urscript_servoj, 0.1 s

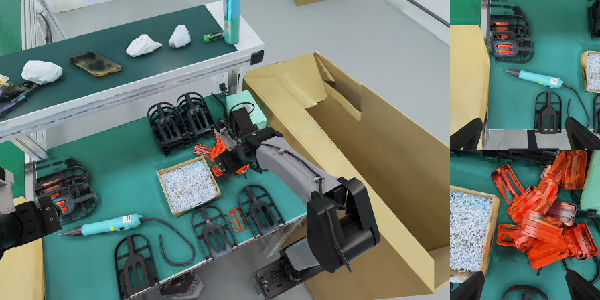R joints 3 85 60 -41 -2 -9, 344 -201 105, 41 8 -91, 21 -98 1, 88. L joints 12 77 98 -83 7 10, 281 273 297, 46 -1 -89, 0 -100 1, 91. Camera -15 -20 818, 48 -21 -85, -41 -91 -1
servoj([0.0450, 1.4814, 1.0524, -0.7084, -0.0409, -0.1528]) # right
rq_move(11) # right
servoj([0.2044, 1.3518, 1.7148, -1.4516, 0.1201, 0.1747]) # left
rq_move(3) # left

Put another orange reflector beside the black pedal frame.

servoj([0.0515, 1.6185, 1.1223, -0.5717, 0.0874, 0.1243]) # right
rq_move(10) # right
rq_move(1) # left
